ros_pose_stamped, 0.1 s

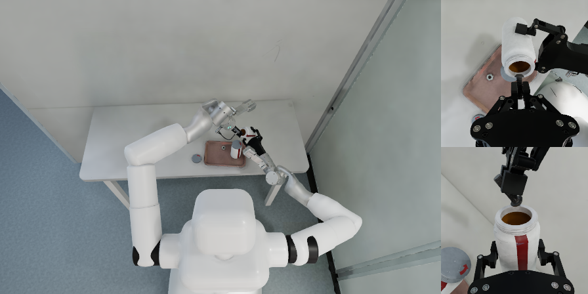R 567 -138 185, 91 41 4, 27 -67 69, 53. L 530 -82 252, 30 -37 -88, -78 -63 0, 7. Camera -147 31 1257, 51 -3 -86, -1 -100 2
right_pose: {position: {x: 0.5670, y: -0.1379, z: 0.1850}, orientation: {x: 0.572, y: 0.388, z: 0.712, w: 0.121}}
right_gripper: {position: 0.0526}
left_pose: {position: {x: 0.5304, y: -0.0815, z: 0.2518}, orientation: {x: 0.876, y: -0.417, z: 0.219, w: 0.104}}
left_gripper: {position: 0.0070}

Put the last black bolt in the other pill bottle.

right_pose: {position: {x: 0.5670, y: -0.1380, z: 0.1848}, orientation: {x: 0.573, y: 0.388, z: 0.712, w: 0.121}}
right_gripper: {position: 0.0122}
left_pose: {position: {x: 0.5345, y: -0.0884, z: 0.2491}, orientation: {x: 0.876, y: -0.416, z: 0.219, w: 0.106}}
left_gripper: {position: 0.0000}
